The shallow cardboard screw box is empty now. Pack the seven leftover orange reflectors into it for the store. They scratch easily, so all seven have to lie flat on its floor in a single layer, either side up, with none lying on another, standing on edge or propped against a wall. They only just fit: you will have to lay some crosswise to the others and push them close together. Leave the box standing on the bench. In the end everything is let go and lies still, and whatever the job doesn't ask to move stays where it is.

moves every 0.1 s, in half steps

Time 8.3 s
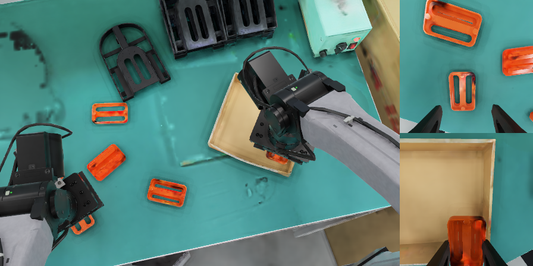C573 R535690302513599509591492460039 L442692274492599515583498556063

R490514518510490512490 L497504493
R488508518510492512490 L497504493
R488500516508494512490 L497502493
R491496512506496509490 L499502494
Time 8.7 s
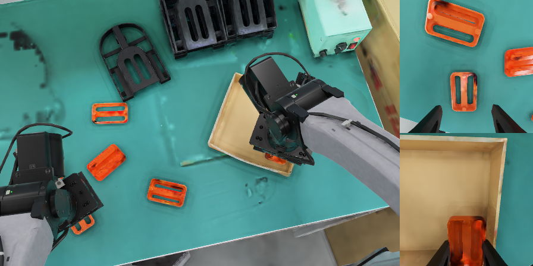C573 R535693303511599512592494462039 L441692274491599514582499557063

R492492511504496509490 L499502494
R492490509502496509490
R494490507502496509490
R494490507502496509490
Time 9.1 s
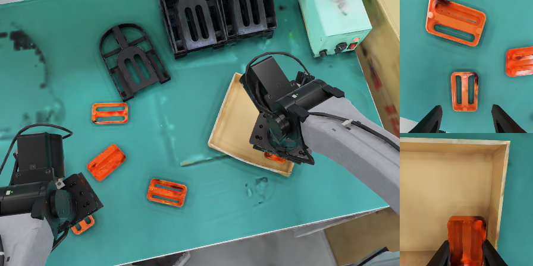C573 R534693303510599513593495462039 L441693273491599514582500557063

R492490507503498507490
R493490505503498505490
R493490503
R495490503
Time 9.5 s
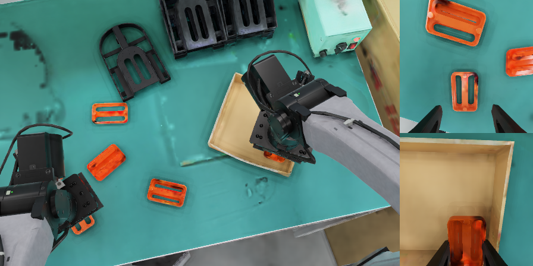C573 R534693303508599512593497463039 L441693273491599514582500557063

R497492504
R497492504
R498496502
hold
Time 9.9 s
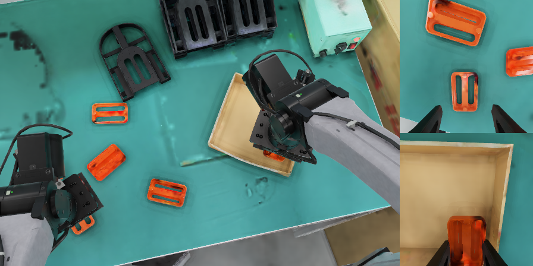C573 R534692304507599514593498463039 L441693273491599514582500557063

hold
R498498498 L500506500
R495500495 L498512498500498500500
R494500489 L496526497
R492504482 L496534499
R492512480 L497538505
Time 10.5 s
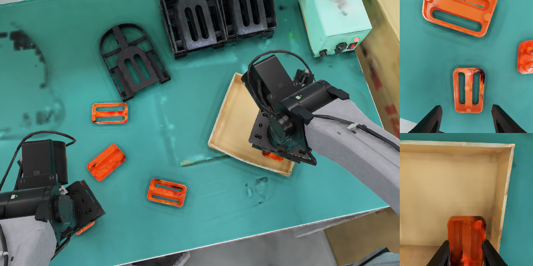C573 R533692303507599515593499464039 L442696271491599511582501557063

R496524481 L495534513506498501500
R501532486 L494524519508498502500
R502536490 L496516522510498502500
R502532492 L496508522510498502500
